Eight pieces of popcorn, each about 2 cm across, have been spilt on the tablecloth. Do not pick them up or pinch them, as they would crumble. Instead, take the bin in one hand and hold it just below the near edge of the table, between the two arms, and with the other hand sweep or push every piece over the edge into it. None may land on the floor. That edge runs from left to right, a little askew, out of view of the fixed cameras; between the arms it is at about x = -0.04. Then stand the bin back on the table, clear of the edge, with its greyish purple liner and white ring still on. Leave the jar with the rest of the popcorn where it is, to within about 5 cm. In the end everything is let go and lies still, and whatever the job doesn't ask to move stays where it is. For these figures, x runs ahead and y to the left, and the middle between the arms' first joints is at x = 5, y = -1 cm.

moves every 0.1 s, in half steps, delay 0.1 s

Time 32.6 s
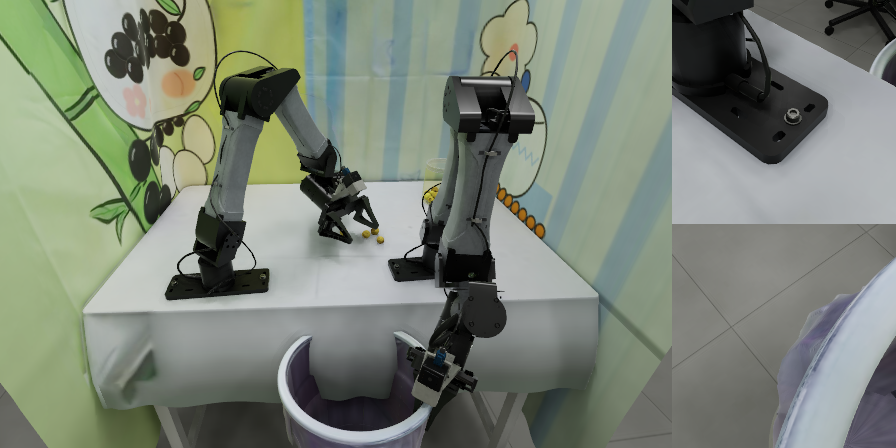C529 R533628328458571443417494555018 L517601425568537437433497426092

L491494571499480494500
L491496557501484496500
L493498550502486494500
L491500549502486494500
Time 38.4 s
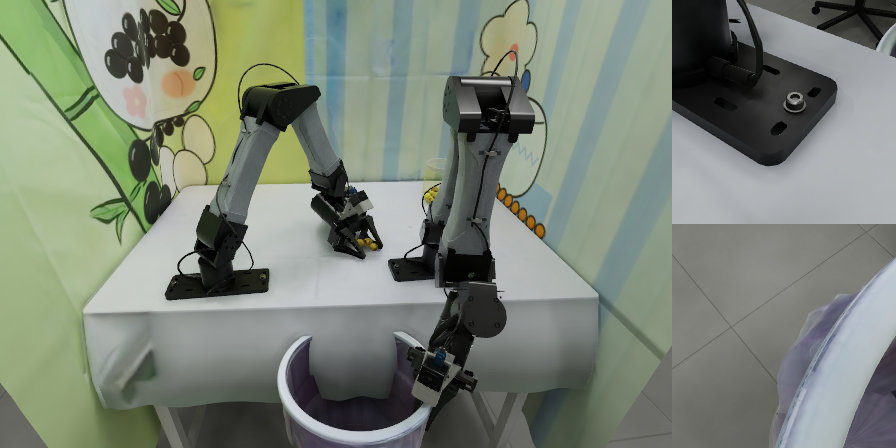C529 R533628328458571443417494555018 L521611416563533429425500434057

L463508418500516507500
L468508414501520506500
L470508411503522507500
L472506409503524507500
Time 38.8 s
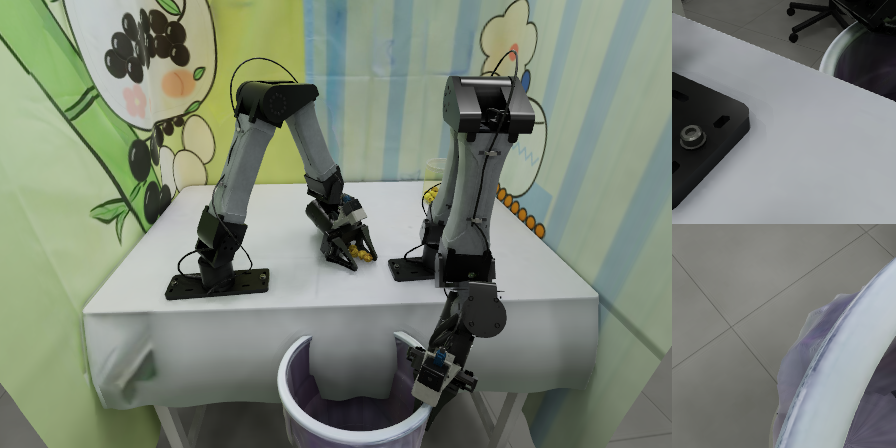C529 R533628328458571443417494555018 L517611404556533424420500440057

L469506410502526508500
L468506414501526506500
L465506415501526506500
L463506415501526506500
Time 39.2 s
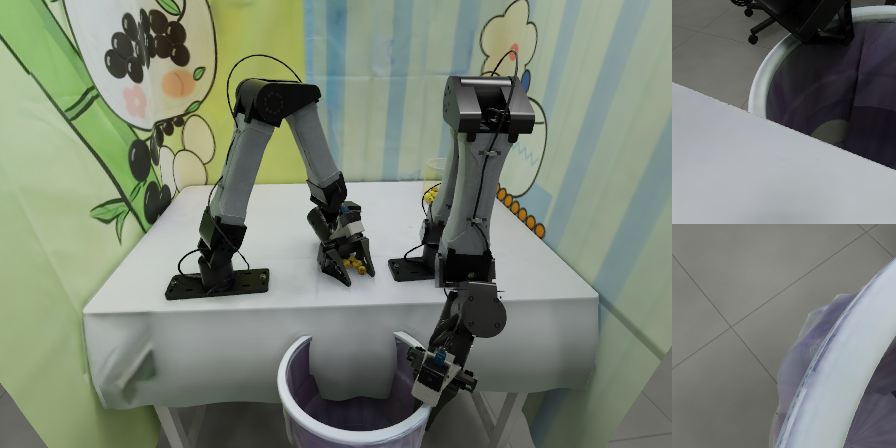C529 R533628328458571443417494555018 L513611390545533417412499452057

L460506416501528506500
L462504417501530506500
L462506417504532505500
L464506416504534505500
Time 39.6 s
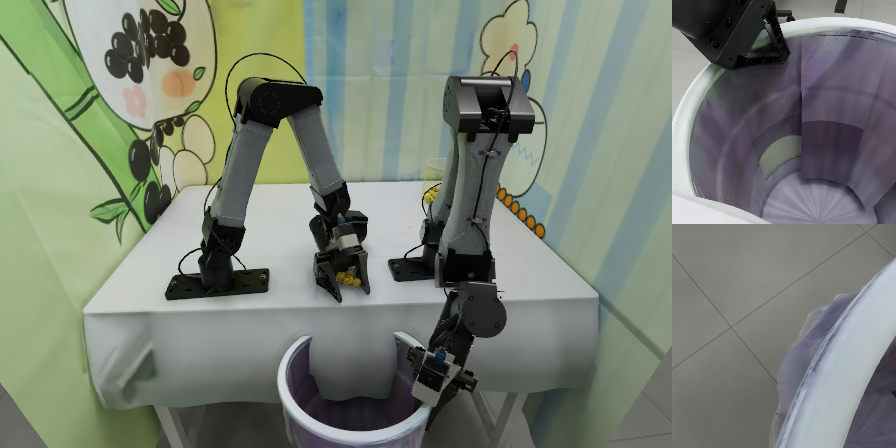C529 R533628328458571443417494555018 L508611377530533411405499468057

L468504419504536505500
L470504418502536504500
L477502420502538504500
L482498423502536504524
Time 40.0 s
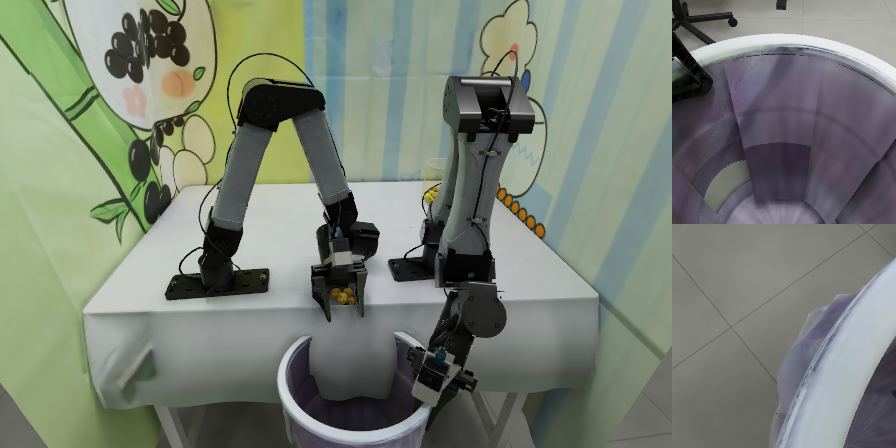C529 R533628328458571443417494555018 L504611364510534407401499489057

L488494425501536503524
L490476438501528503523
L494460451499522502512
L504438486498506499506
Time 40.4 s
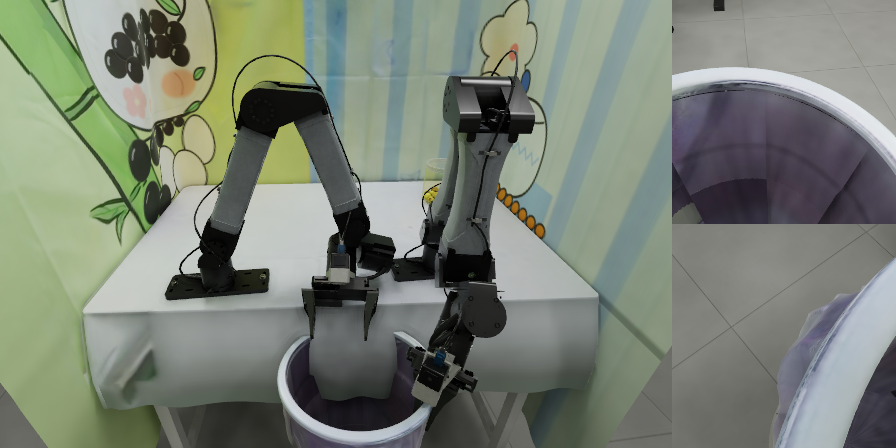C529 R533628328458571443417494555018 L500610353492535407400495507092

L516416513500492493500
L527418542499478487500
L532432564499468487500
L525456557499470494500
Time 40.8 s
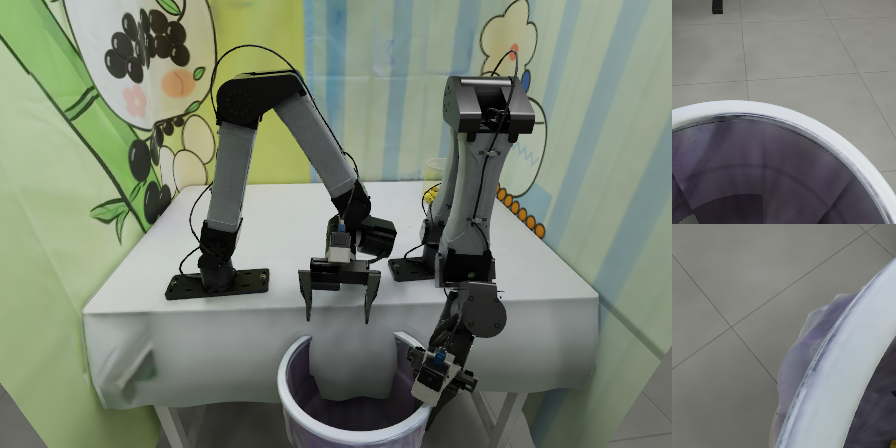C529 R533628328458571443417494555018 L502599358500536407400496498092

L515464560498470496500
L508468568498466499500
L505476558498470499500
L499476559498468496500
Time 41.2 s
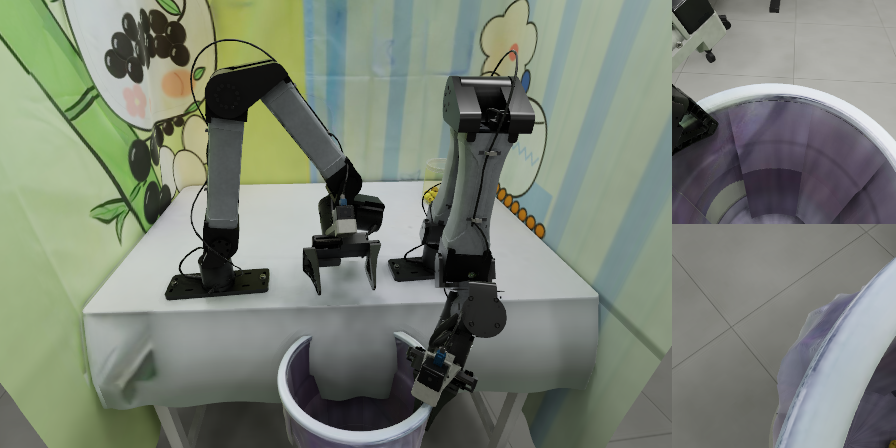C529 R533628328458571443417494555018 L506595370518536408402497479092

L495476566498464499500
L495478554498470499500
L492478555499468497500
L485478562498462499500
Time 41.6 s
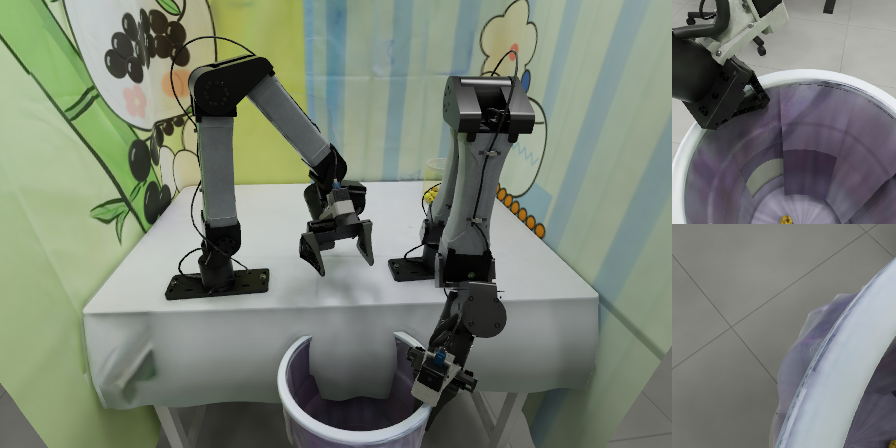C529 R533628328458571443417494555018 L506592380534536413407498462092

L487482549498470499500
L484482549498468499500
L478482558497464501500
L473480566498456499500
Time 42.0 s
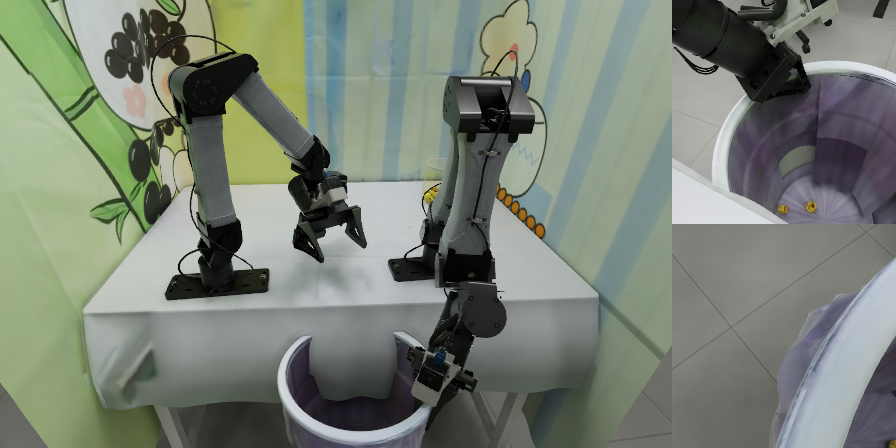C529 R533628328458571443417494555018 L504590391552536422417497444092

L476482558499460497500
L478486541499468497500
L480488530498474499500
L482490524496478499500
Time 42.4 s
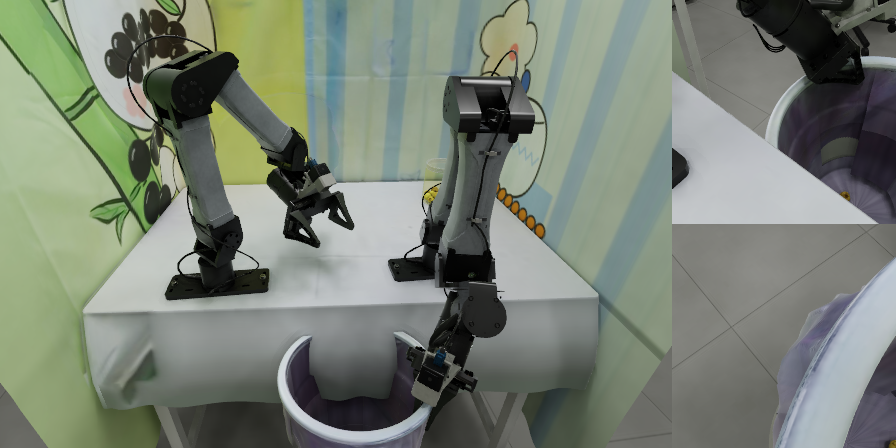C529 R533628328458571443417494555018 L501588400567536435431500428092

L482490519496480499500
L484492516497484498500
L488492511499486497500
L490494508499490497500
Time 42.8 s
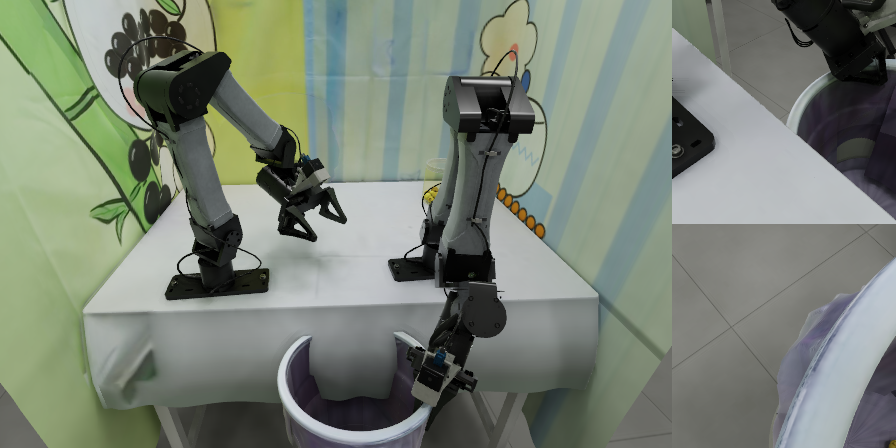C529 R533628328458571443417494555018 L498587404573536441438497422092

L491492506499490497500
L490494508499488497500
L489494509499488497500
L492494504499490497500
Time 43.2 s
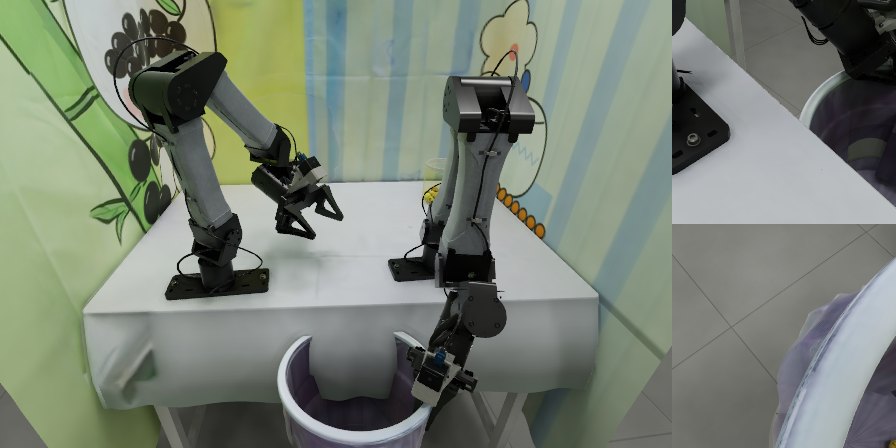C529 R533628328458571443417494555018 L497587406576536446443498418092

L496494499
L498494496
L498496496
L498496496
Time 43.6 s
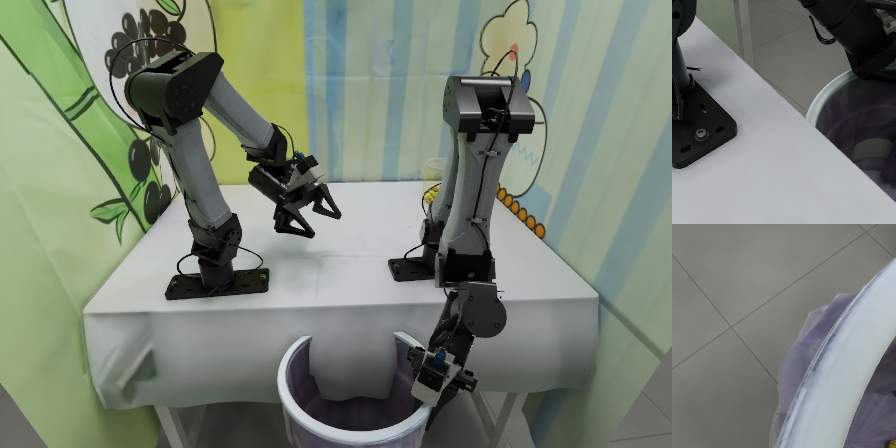C529 R533628328458571443417494555018 L497587407577536447444498417092

L498496496
L499496497
L499496497
L498496496
L498496496
L498496496
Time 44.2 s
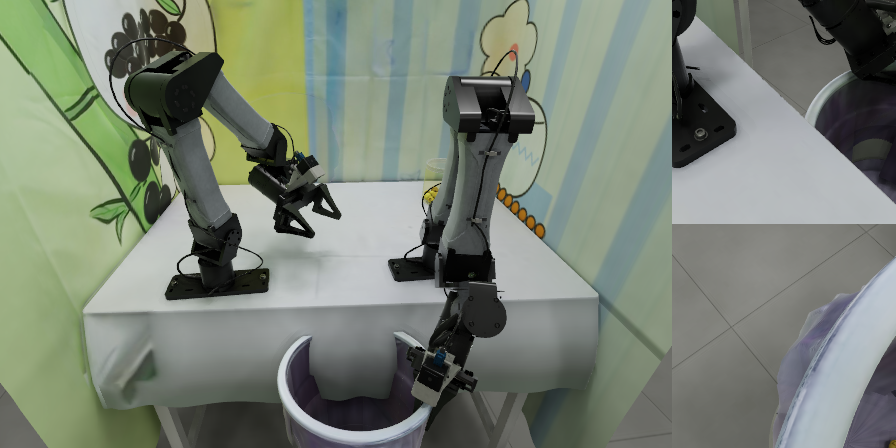C529 R533628328458571443417494555018 L497587407577536447444498417092

L498496496
L498496496
L498496499
L500496500
hold
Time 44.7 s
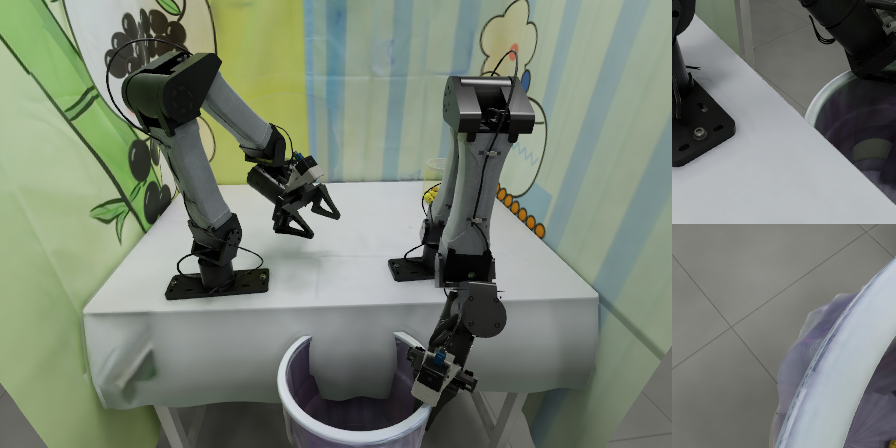C529 R533628328458571443417494555018 L496587406577536448444498417092

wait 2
R502498489 L499498512497494498500
R502498479499498502490 L497498522497490498500
R503486456497496501490 L491502547498478496500
R503478437 L486506565498468496500
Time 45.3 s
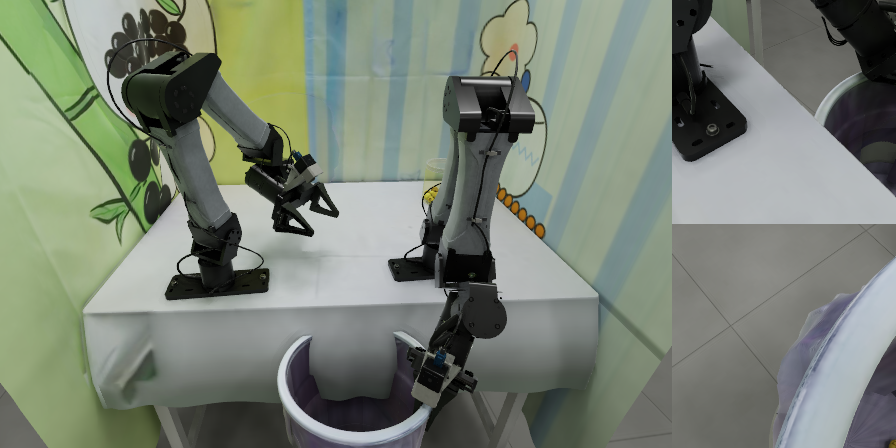C529 R533628326458571444417494555018 L496586410581535453450498413092

R504456440 L478506577498462496500
R505436453497496501490 L472508578496460495500
R507440468494494501490 L481508554495472497500
R507424468492496502490 L480508549495474497500
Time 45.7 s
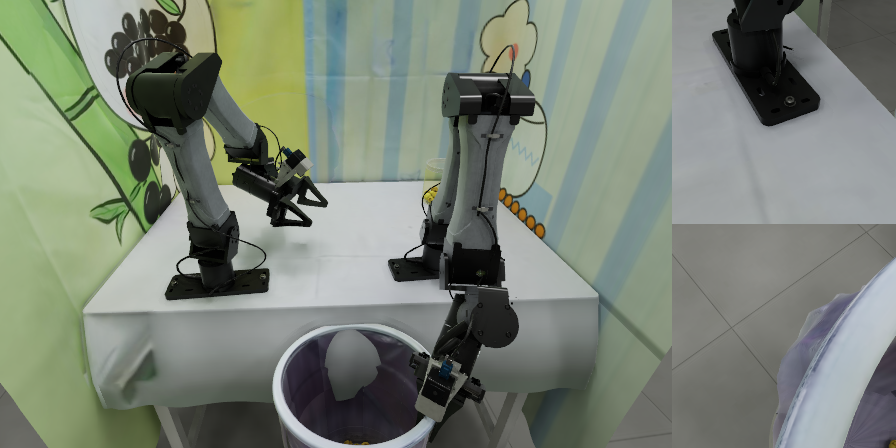C529 R533622321458572445416493555018 L491587423590533473471500404092

R505414470494496501490 L473508552495472497500
R507416476494496501490 L471508551493472496500
R505406470490496501490 L467508550493470496500
R505400470492496502490 L463508552495468497500
